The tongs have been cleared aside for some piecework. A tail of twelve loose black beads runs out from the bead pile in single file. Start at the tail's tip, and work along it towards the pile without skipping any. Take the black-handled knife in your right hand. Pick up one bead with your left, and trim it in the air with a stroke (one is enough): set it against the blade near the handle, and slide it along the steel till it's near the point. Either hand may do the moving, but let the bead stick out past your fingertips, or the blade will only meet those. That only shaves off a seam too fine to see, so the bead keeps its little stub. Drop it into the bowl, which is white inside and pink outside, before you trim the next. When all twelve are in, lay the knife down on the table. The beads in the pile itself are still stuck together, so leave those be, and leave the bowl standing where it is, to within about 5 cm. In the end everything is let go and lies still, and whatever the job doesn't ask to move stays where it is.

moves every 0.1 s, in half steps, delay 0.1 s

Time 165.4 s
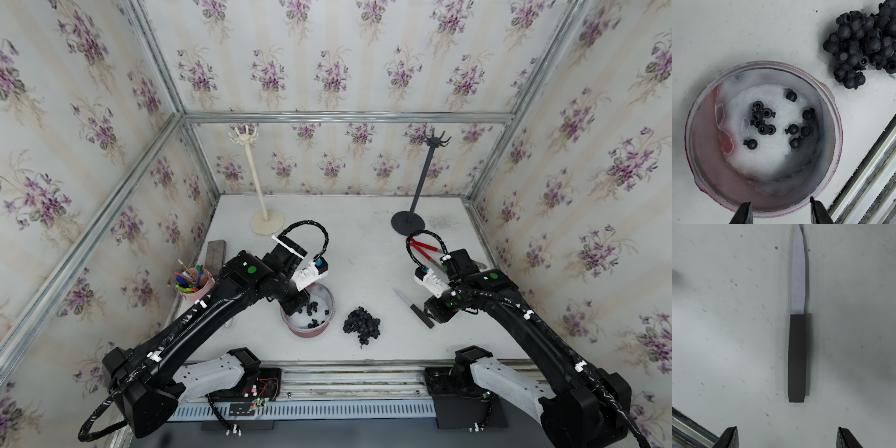C549 R573692333483596521578500562049 L482673330532592523559500419031

done
